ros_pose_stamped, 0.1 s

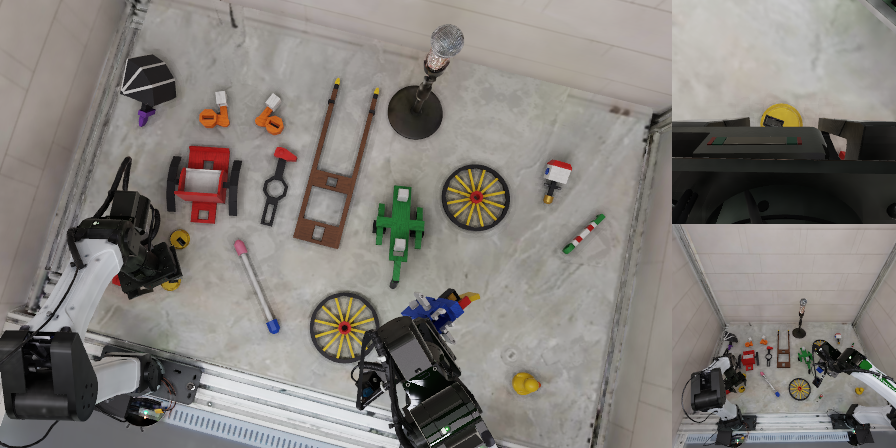R 218 -164 236, 42 -2 -91, -61 -74 -27, 32. L 185 324 35, -22 -18 -96, -63 78 -1, 59. Camera 236 -15 1139, 13 3 -99, 24 -97 0
right_pose: {position: {x: 0.2180, y: -0.1636, z: 0.2358}, orientation: {x: -0.912, y: 0.351, z: -0.203, w: 0.068}}
right_gripper: {position: 0.0316}
left_pose: {position: {x: 0.1848, y: 0.3240, z: 0.0346}, orientation: {x: 0.330, y: -0.933, z: 0.051, w: 0.133}}
left_gripper: {position: 0.0590}

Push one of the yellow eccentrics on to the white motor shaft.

right_pose: {position: {x: 0.2179, y: -0.1637, z: 0.2356}, orientation: {x: -0.912, y: 0.351, z: -0.203, w: 0.068}}
right_gripper: {position: 0.0189}
left_pose: {position: {x: 0.1879, y: 0.3237, z: 0.0250}, orientation: {x: 0.330, y: -0.934, z: 0.052, w: 0.122}}
left_gripper: {position: 0.0593}
